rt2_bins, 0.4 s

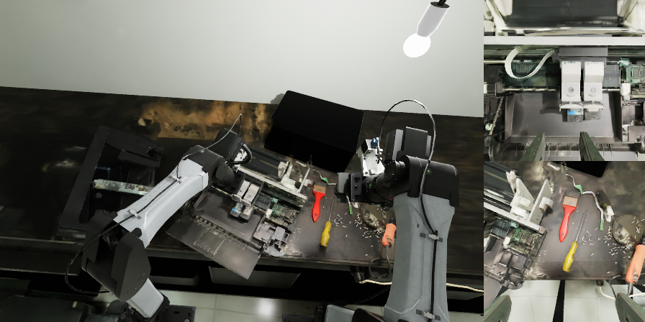R 270 -269 306, 46 2 -89, 0 -100 -2, 92. L 354 51 190, 43 -19 -88, -40 -92 0, 31. Camera -88 11 827, 64 2 -77, 6 -100 3

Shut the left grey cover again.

0 128 128 128 128 128 128 0 128 128 128 128 128 128 171
